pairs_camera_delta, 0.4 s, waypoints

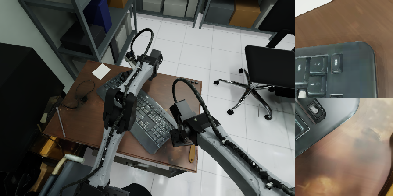R 149 174 634, 6 39 92, 99 -16 0, 63. L -100 -118 808, -65 -1 76, 69 -42 58, 93. Camera 705, 0 -50 -87

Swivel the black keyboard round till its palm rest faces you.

R: position x=+47 y=-15 z=-16 rotation rx=-4.2 ry=+4.5 rz=+16.7 grip=-10 | L: position x=-8 y=+15 z=+16 rotation rx=-2.3 ry=-3.6 rz=+1.0 grip=-1
